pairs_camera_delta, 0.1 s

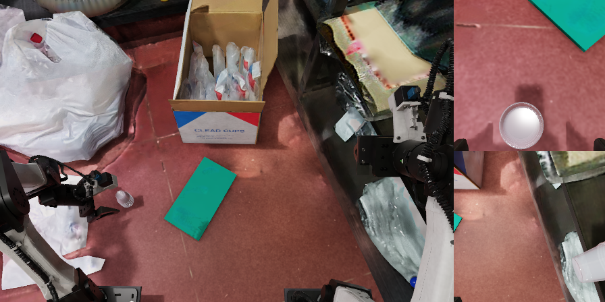R 292 0 639, 1 -12 99, 100 -1 -1, 94. L -331 135 996, 68 15 72, 29 84 -45, 85. Camera 1055, 0 -39 -92

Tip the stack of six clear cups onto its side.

L: position x=+10 y=+5 z=+30 rotation rx=+5.5 ry=+4.6 rz=-2.1 grip=-1
